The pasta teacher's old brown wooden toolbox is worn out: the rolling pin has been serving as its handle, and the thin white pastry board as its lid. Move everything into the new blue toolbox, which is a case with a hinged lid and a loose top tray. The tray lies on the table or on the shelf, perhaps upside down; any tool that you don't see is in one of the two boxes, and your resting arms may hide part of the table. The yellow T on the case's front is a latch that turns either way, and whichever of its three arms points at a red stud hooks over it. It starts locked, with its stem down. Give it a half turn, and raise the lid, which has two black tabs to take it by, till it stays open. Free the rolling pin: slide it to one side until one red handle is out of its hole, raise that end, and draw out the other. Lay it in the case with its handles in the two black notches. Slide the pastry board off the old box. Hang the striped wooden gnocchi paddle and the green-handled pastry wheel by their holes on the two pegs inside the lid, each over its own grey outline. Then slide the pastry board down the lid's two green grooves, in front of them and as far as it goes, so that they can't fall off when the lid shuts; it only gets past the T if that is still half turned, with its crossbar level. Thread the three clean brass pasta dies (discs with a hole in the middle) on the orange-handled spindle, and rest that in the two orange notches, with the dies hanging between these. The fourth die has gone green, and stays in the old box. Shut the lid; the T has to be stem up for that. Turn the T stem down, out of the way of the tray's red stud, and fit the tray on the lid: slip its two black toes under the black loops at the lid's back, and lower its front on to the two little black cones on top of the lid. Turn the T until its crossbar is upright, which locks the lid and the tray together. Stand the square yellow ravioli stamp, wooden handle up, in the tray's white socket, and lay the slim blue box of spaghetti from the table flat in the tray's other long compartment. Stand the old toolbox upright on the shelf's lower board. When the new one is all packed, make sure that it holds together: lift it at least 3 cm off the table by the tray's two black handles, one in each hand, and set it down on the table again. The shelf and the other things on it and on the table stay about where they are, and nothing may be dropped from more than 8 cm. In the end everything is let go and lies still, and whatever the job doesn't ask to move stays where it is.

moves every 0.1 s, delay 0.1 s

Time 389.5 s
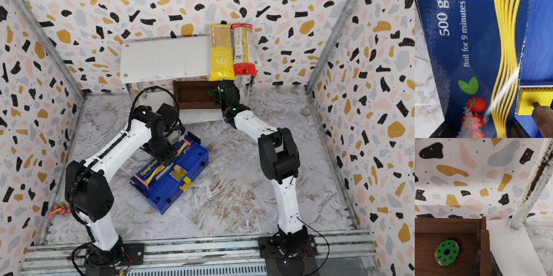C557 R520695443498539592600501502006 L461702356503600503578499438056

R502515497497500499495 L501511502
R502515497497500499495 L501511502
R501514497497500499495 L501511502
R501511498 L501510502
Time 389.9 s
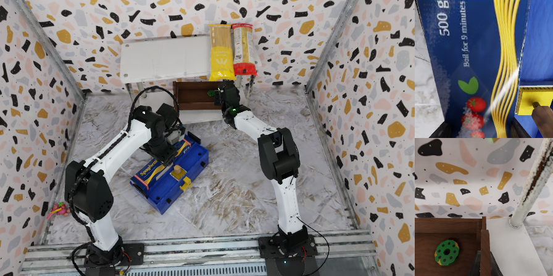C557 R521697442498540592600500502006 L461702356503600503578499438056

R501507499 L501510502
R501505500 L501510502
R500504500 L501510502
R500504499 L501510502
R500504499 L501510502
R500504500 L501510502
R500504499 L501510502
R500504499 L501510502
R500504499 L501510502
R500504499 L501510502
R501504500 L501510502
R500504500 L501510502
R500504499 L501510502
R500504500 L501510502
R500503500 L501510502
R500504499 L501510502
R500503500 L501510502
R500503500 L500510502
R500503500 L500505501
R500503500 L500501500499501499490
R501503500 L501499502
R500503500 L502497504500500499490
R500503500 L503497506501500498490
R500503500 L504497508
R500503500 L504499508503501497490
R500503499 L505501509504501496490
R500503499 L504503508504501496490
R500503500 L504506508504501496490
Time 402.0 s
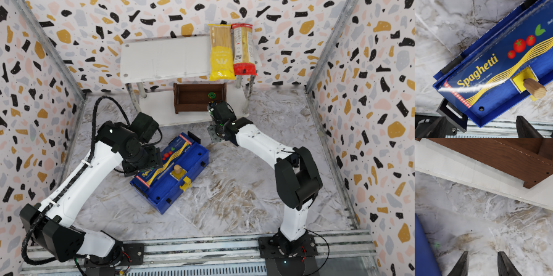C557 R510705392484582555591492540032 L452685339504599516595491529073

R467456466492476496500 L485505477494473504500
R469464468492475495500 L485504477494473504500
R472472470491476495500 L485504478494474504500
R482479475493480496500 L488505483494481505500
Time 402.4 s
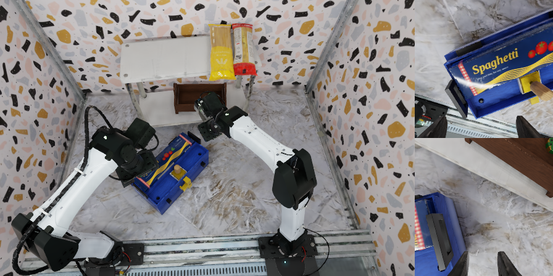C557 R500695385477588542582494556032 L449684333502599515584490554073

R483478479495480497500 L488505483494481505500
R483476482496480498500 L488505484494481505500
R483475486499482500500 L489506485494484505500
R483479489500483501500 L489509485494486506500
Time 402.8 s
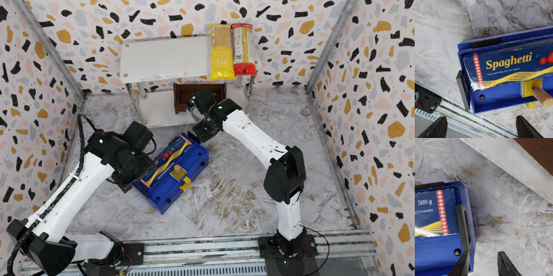C557 R496693381476592530575497567032 L447684330500599514571490570073

R486483491500484501500 L489513487494488506500
R486483495502486502500 L490514488494491506500
R488484497504488502500 L492513492495495506500
R490484497505490503500 L494513495495498506500
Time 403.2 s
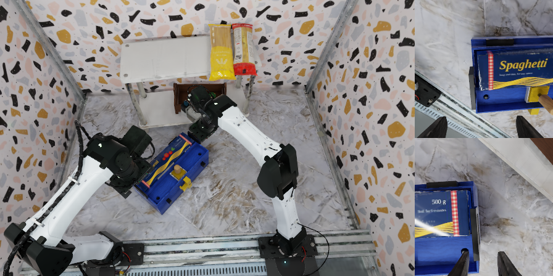C557 R493694380475594524569500572032 L446686327498599512562492578073

R490484499506492503500 L494514497495500506500
R489485501507493503500 L494515497495502506500
R488486502507493503500 L495515498495502506500
R488485502507493504500 L495512498496502506500
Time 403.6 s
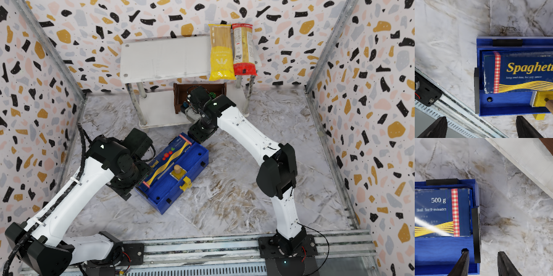C557 R493696380475594522568500573032 L445689326497600509561495579073

R490484501507493503500 L495508499496502505500
R491482500507493504500 L495506499497502505500
R491482500507493503500 L495506498496502505500
R491482499507493503500 L495506498496502505500
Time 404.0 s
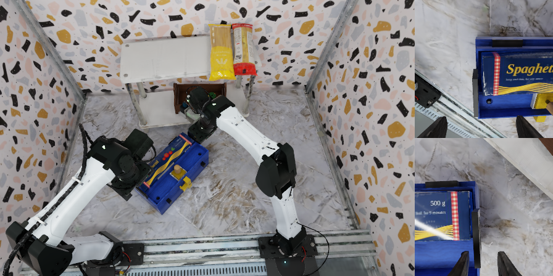C557 R492696380475594523568500573032 L445689326497600510561494579073

R492482499507493503500 L495506498496502505500
R493482499506494503500 L495506498496502505500
R495483499505496503500 L496505497496502505500
R498484499504498503500 L497504497497502503500
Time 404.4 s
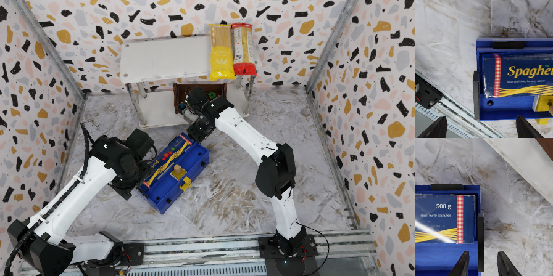C557 R490695380473593524564499576032 L445690326495600508561497579073

R499485499503499502500 L498502497
R500489499 L499501498
R500496499
hold
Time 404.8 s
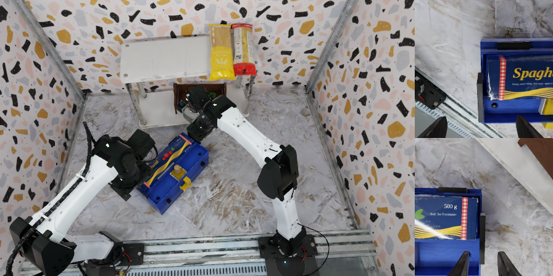C557 R490692380471592526563498577032 L444691326493600506562500578073

hold
hold
R497504503500500501500 L500499500500499500460
R494509505501500502500 L500499500500499500460
R492513506 L501499501501499500475
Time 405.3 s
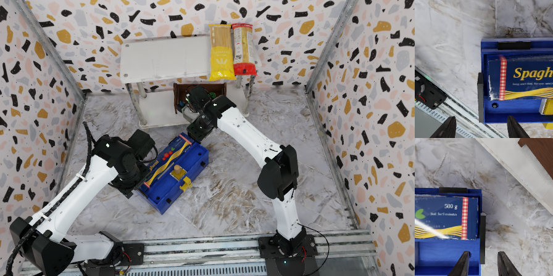C557 R490692380471592526563498577032 L444691326493600506563500578044

R492519506 L501499502501500499495
R494520504 L501505503
R495520504499501500500 L501511503
R496520504 L501515503
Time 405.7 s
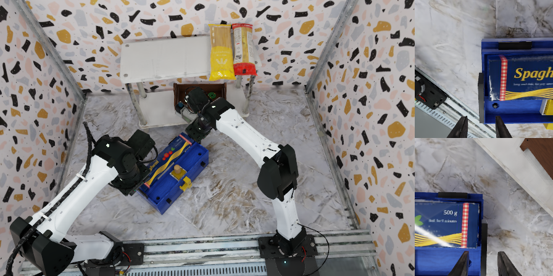C557 R488694381469591527563498578032 L444692325493600505563501578030

R496520505 L501514504502501499500
R497520504 L502508506503501499500
R498519502497501498500 L502506506503500499500
R498517502497501498500 L502505506503500498500
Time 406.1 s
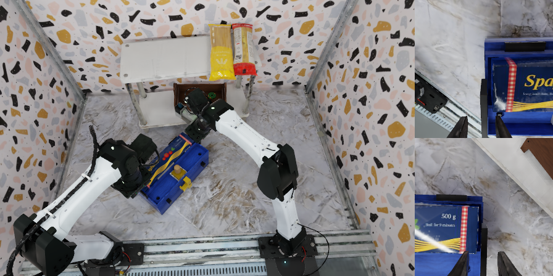C557 R487695381468591528563498578032 L443697325491600504563503578030

R499518501497501498500 L501506505503500499500
R499518501497501498500 L500507504
R499518502497501498500 L500506503
R499517502497501498500 L500505503
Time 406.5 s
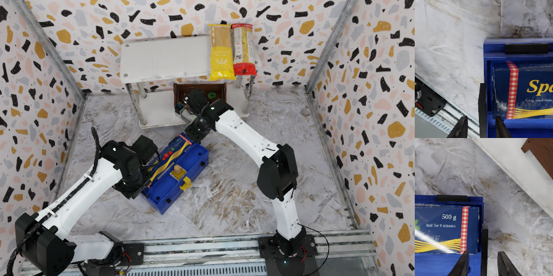C557 R487696381469591528563498578032 L443699325491600503563503578030

R500513501497501498500 L500502504503500498500
R500506500 L501499505503500498500
L501498505
R501497500 L501498504
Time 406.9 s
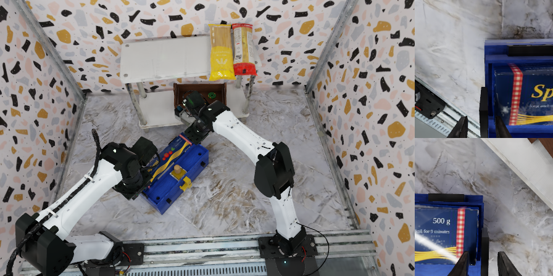C557 R487700382471592526563499577032 L443701325491600504563503578030

R501497500 L501498503
R501497500 L501498503
R501497500 L501498503
R500497500 L501499502
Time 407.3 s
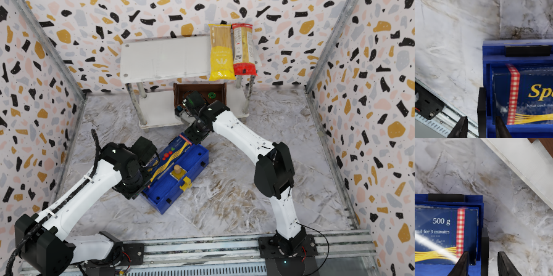C557 R487700382471592526563499577032 L443700325492600505563501578030

R500497500
R500497500
hold
hold
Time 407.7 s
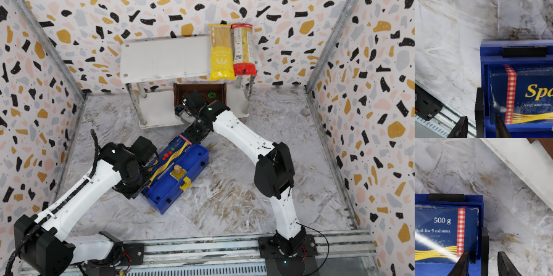C557 R487700382471592526563499577032 L443700326492600506563500578030

hold
R500499501501500500468 L500500499499500500470
R500499501501500500468 L500500499499500500470
R500499501501500500487 L500500499499500500489
R500499500501500500494 L501500500500500500494
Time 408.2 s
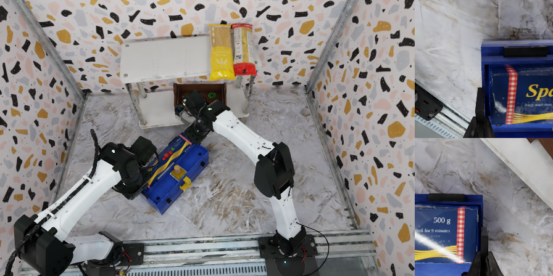C557 R487700382471592526564499577007 L443700326492600506563500578007

R500500500501499500494 L500500500500500500494
R501500499500499500494 L500500499499500500494
R501497499 L500497499
R502494498 L499494498
R502491498499500499494 L499490498499499501494
R503488497 L498487497
R503483497 L497482498
R503480498 L497479498
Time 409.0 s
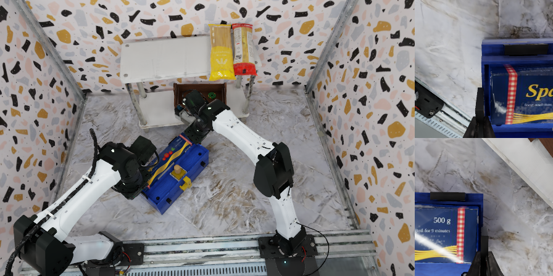C557 R487699381472593525564499577007 L443699325493600505563501578007

R503475497 L497474498
R503469498 L496470499
R503466499 L496468500
R501463501503500502494 L496468503503500502494
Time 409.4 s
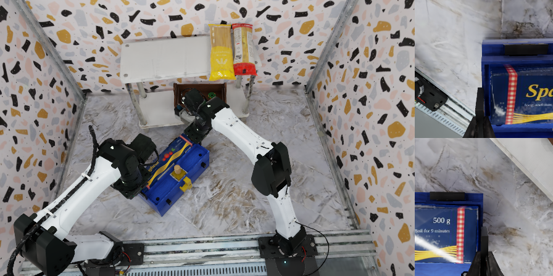C557 R488698380474594520564501577007 L444696324494600501563504578007

R499458506507500503494 L496467508506500502494
R497456509509500504494 L497467511507500502494
R497462509509500505494 L497473510508500501494
R497467509509500505494 L497479510508500501494
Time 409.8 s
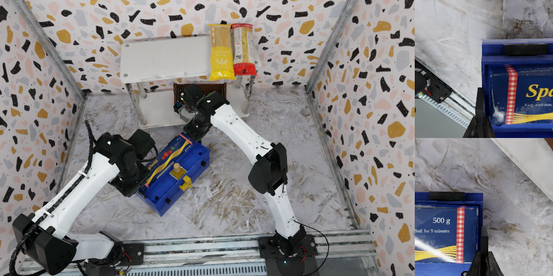C557 R488693379474595519564502577007 L444690323493600499563505578007

R497472509509500505494 L497484510508499501494
R497472508509499505494 L497484509507499501494
R497472508508500505494 L497484509507499501494
R497473508508499505494 L497484509507499501494
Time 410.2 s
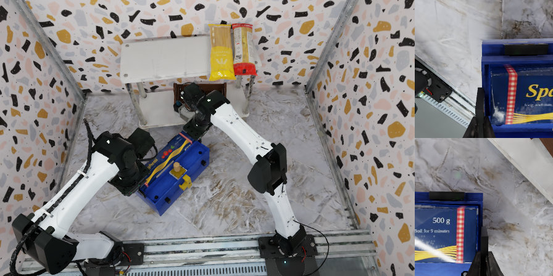C557 R488692379474595519564502577007 L444690324493600500563505577007

R497475508508499504494 L498486509507499501494
R497483506506499504494 L498491506505499501494
R498489504504499502494 L500495503503499499494
R499492502503499502494 L501497502
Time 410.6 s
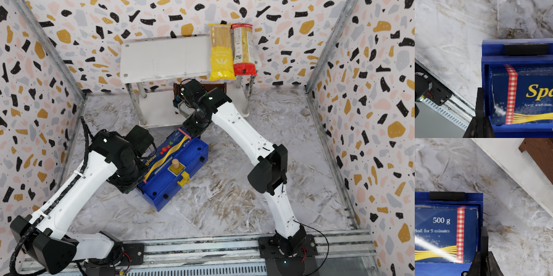C557 R487688381472593523564500577007 L443687325491600504564503577007

R500492501503499502494 L502497501
R500492501503499502494 L502497501
R498496503504498503494 L504502502503498499494
R497500505506498504494 L507507502504498498494
R497506505505498503494 L507513502502498498494
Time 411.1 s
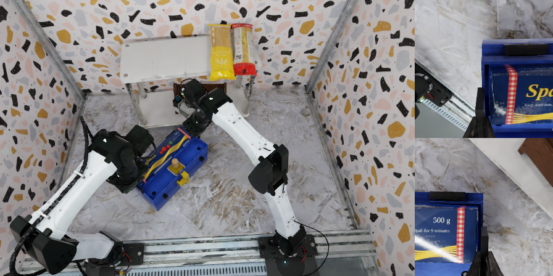C557 R487688381471592524564500577007 L442687326490599505564503577007

R497511505504498502494 L506518502501499497494
R497515505504498501494 L505522502500499497494
R497516505504498501494 L504523502500499497494
R498514504503499500494 L503521501500499497494
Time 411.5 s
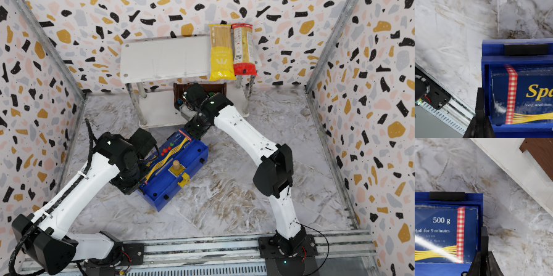C557 R487693381470592525564501577007 L443691326489599504564504577007

R498511504503499500494 L502519501500499496494
R498508503503499500494 L502516500500499497494
R499507502503499500494 L501515500500499497494
R499505502503499500494 L502513499500499497494
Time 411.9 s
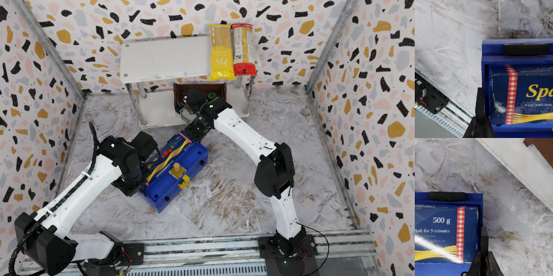C557 R487697381470592525564500577007 L443695326489599504563504577007

R499505502503499500494 L502513499500499497494
R499505502503499500494 L502513499500499497494
R500505501503499500494 L502513499500499497494
R500505501 L501513498499499497494
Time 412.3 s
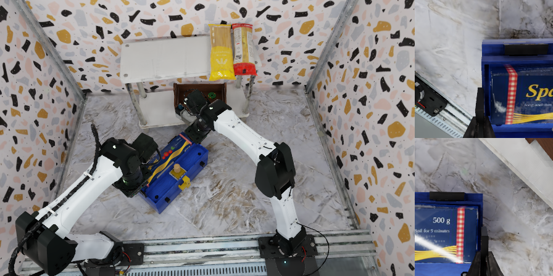C557 R487699381469592525564500577007 L443697326489599504563504577007

R500508500501499499494 L501514497
R500508500 L501513497
R501508500 L501512497
R500508499 L500511497
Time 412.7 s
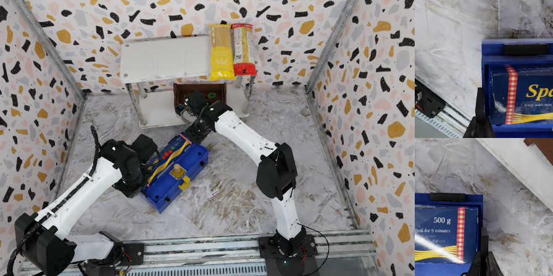C557 R487699382469591527564500577007 L443698326490599505563502577007

R500508499 L500511497
R500508499 L500509497
R500508498 L500507497
R500507498 L499505496
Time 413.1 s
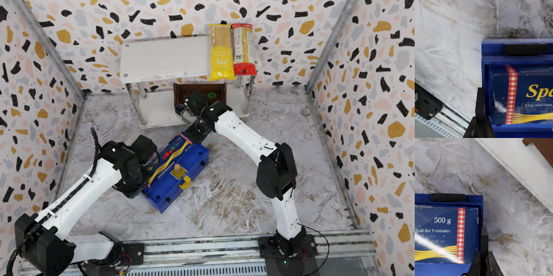C557 R487699382469591527564499577007 L443699326492600506563500577007

R500507498 L499504496
R500506498 L499503496
R500506498 L499503496
R502505496496501495522 L494500498496502500522
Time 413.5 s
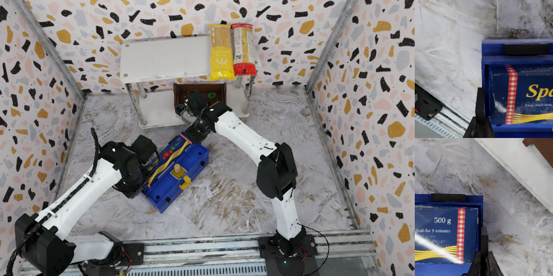C557 R487699382469591528564499577007 L443700326492600506563500577007

R503503494493503492522 L489497500495504499522
R504498492493503493517 L490490499496504500517
R511509486488504491500 L496484495497505501500
R521524477483505488500 L501475493499506500500
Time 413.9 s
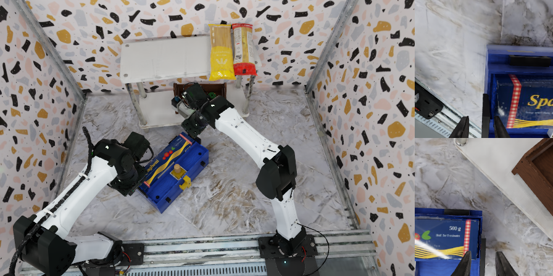C557 R484687385464586535562494578027 L440698328494600505559500581027

R525520474482505487500 L502470492501506500500
R524512475483505489500 L502467492502507500500
R523504477485505491500 L503467492502507500500
R520505481487505492500 L503473494501506500500
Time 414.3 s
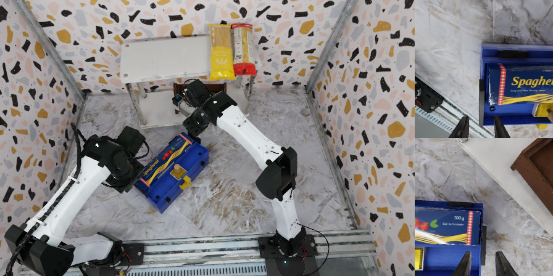C557 R486681382466588534562494578027 L441687328497599512560492580027

R518509484487505493500 L504480496501506500500
R516519486487505492500 L503490495499506501500
R514527488486505492500 L503496495498506502500
R513533488485505491500 L503499495498506502500
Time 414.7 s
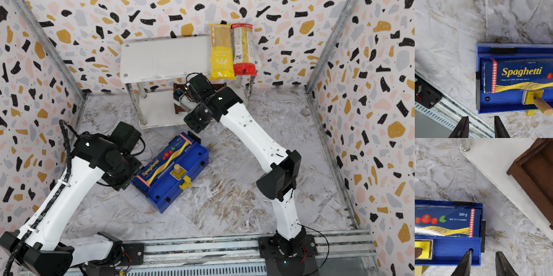C557 R487675380465587535562494578027 L441682328498599515560489579027

R512533489486505491500 L504500496498506502500
R512533490486505492500 L503500497498505502500
R512533491486505492500 L503500497498505502500
R510532491487505492500 L502500499499505502500
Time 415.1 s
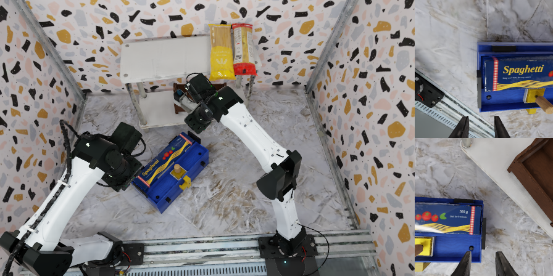C557 R488675379466588534562494578027 L441681327498599514561490579027

R508530493488504493500 L501501500499504502500
R506525495491503494500 L501502501499503502500
R505515497494502497500 L500502501
R503504498
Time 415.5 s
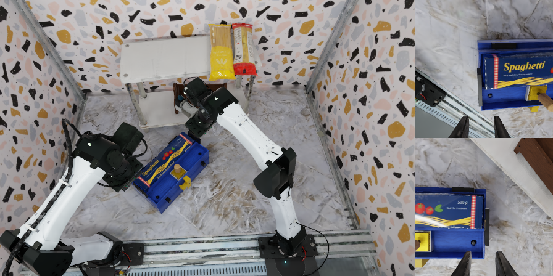C557 R490682377473593526564497577027 L442681327498599513563491577027

R502499500
hold
hold
hold
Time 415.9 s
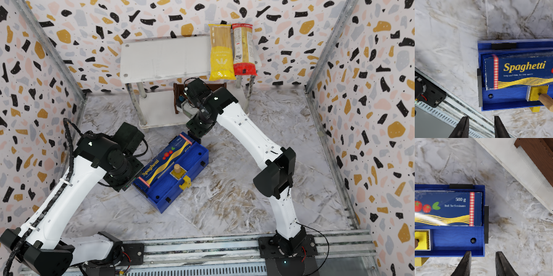C557 R491683377474593525565498576027 L442681327497599513564492577027

hold
hold
hold
hold
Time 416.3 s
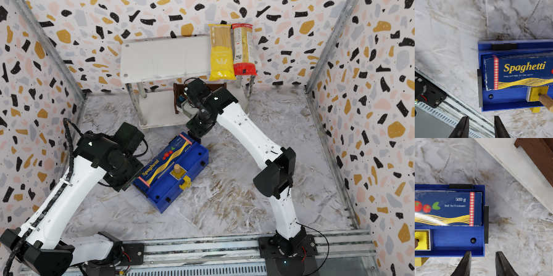C557 R491683377474593525565498576027 L442681327497599513564492577027

hold
hold
hold
hold
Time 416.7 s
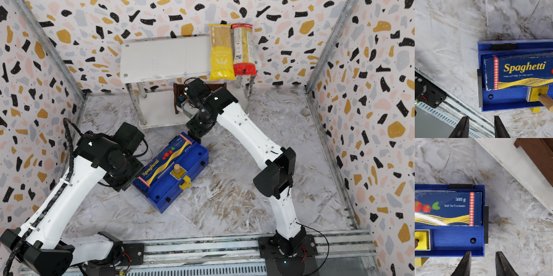C557 R491683377474593525565498576027 L442681327497599513564492577027

hold
hold
hold
hold
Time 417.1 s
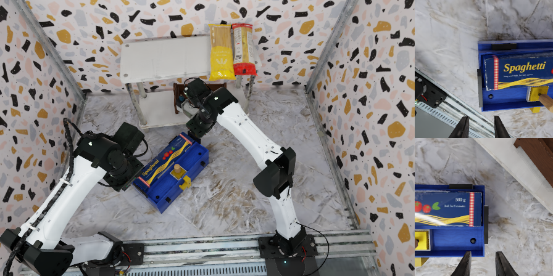C557 R491683377474593525565498576027 L442681327497599513564492576027

done
